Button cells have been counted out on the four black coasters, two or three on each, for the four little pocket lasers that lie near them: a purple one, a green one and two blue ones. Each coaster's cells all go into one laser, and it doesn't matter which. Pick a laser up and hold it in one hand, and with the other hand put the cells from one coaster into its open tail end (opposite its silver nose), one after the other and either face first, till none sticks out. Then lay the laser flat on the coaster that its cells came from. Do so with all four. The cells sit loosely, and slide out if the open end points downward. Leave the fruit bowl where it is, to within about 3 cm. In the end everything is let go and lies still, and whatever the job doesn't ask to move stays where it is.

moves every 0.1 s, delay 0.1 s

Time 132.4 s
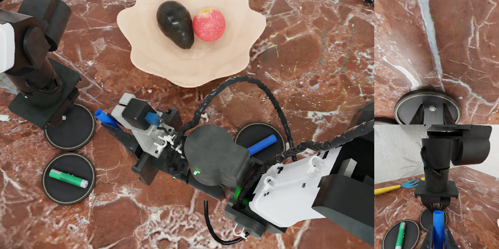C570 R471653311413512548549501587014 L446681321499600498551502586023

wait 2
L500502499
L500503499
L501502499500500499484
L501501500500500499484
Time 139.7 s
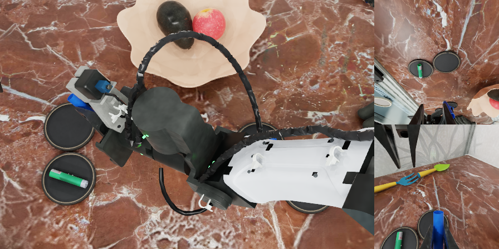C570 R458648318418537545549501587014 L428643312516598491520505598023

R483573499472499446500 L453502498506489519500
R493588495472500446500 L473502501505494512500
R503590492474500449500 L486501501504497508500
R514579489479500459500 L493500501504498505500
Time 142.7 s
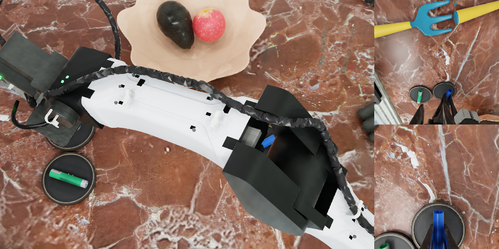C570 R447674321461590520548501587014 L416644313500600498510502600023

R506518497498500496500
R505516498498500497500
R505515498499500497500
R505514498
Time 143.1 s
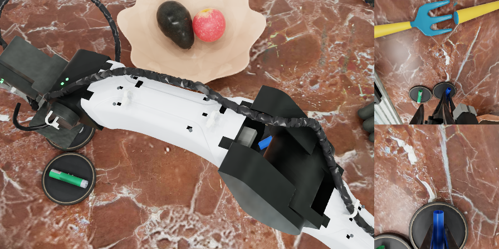C570 R447676320462590520549501587014 L416644313500600498510502600023

R505513498
R505513498499500498517
R505513498498500498517
R505513497498500498512
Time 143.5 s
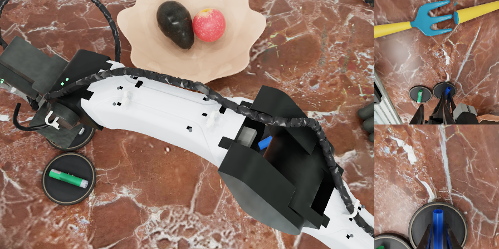C570 R447677320462590520549501587030 L416644312500600498510502600023

R504511498
R503508499
R501505499
R502495499
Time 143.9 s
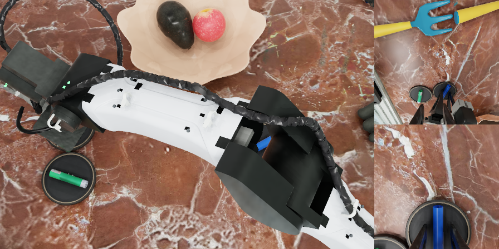C570 R448679320464591519549501587030 L416644312500600498510502600023

R503485499
R510467497
R517450495500502499500
R535445494499505499500
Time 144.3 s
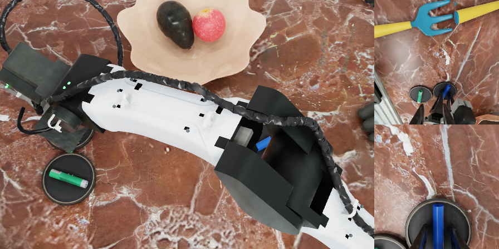C570 R451677318466593518549501587030 L416644312500600498510502600023

R548441494500507500500
R565448495500511501500
R574457500500514501500
R579466502500516501500
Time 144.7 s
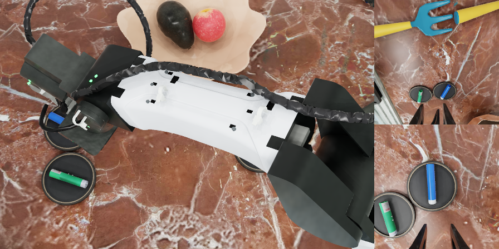C570 R469668314471594517556502583030 L416644312500600498510502600023

R577469503501517501500
R575470502501517502500
R575470501502516502500
R577472500501516501500
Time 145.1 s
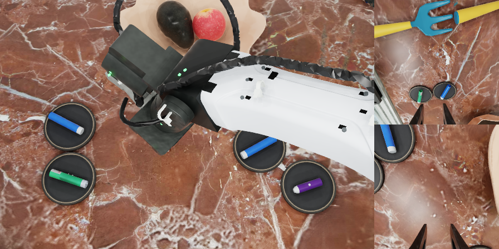C570 R499663312477596519571503570030 L416644312500600498510502600023

R578475499501516500500
R580478497500515499500
R583481494499515497500
R582483492498514496500
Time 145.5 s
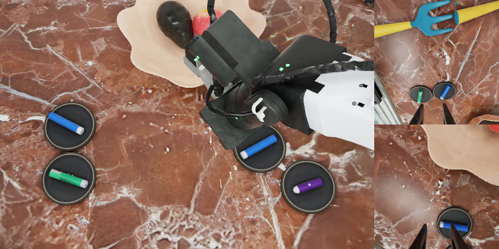C570 R525658312482596523584503554030 L416644312500600498510502600023

R580485490497512496500
R563489489497507496500
R547492488497503497500
R524494489498499497500
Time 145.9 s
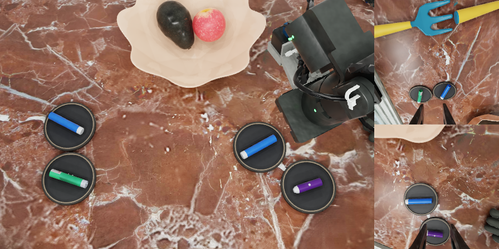C570 R544655312488596524591501542030 L416644312500600498510502600023

R511496489498497498500
R504496490498497499500
R504495492499497500500
R503495492
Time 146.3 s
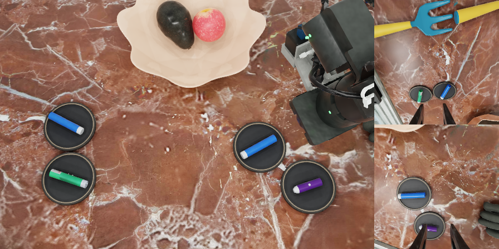C570 R546655311489597523590500543030 L416644312500600498510502600023

R503495493
R502496494
R502498496
R501499497
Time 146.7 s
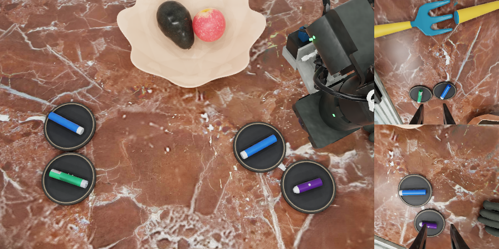C570 R546654309488597522589501546030 L416644312500600498510502600023

hold
hold
hold
hold
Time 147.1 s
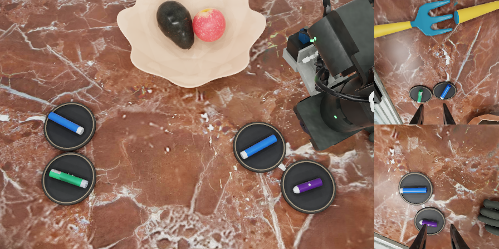C570 R547654309488597522589501546030 L416644312500600498510502600023

hold
hold
hold
hold
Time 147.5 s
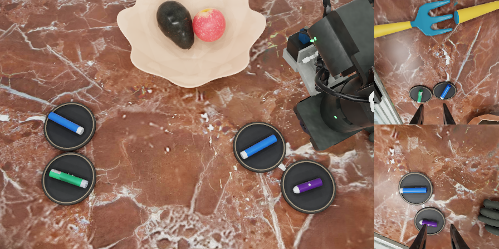C570 R547654309488597522589501546030 L416644312500600498510502600023

hold
hold
hold
hold
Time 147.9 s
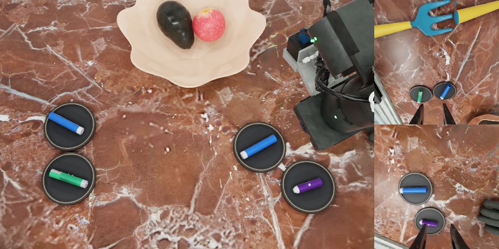C570 R547654309488597522589501546030 L416644312500600498510502600023

hold
hold
hold
hold
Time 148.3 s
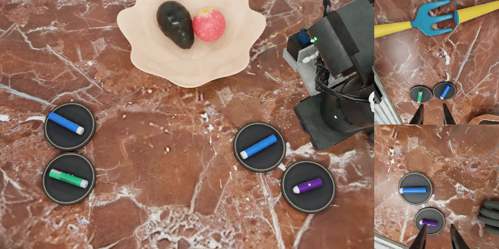C570 R547654309488597522589501546030 L416644312500600498510502600023

done
